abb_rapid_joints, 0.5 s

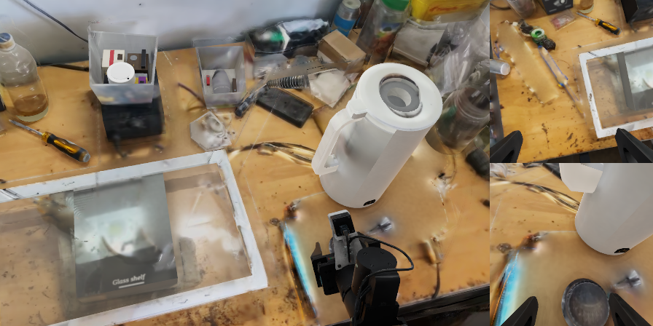R joints 2 76 15 30 4 -16, 332 -303 57, 85 -3 -53, 13 -96 26, 71. L joints 12 76 99 -83 6 12, 276 356 310, 49 2 -87, -1 -100 -3, 92. Camera 8 -26 893, 51 -12 -85, -7 -99 10
T_ROB_R: MoveAbsJ [2.2,75.8,14.8,29.7,3.8,-15.9], vmax, fine, tool0;
T_ROB_R: g_MoveTo 71.3;
T_ROB_L: MoveAbsJ [12.3,75.6,98.7,-83.1,5.5,11.8], vmax, fine, tool0;
T_ROB_L: g_MoveTo 92.0;

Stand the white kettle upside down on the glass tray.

T_ROB_R: MoveAbsJ [5.4,86.1,13.3,55.9,5.3,-37.3], vmax, fine, tool0;
T_ROB_R: g_MoveTo 70.3;
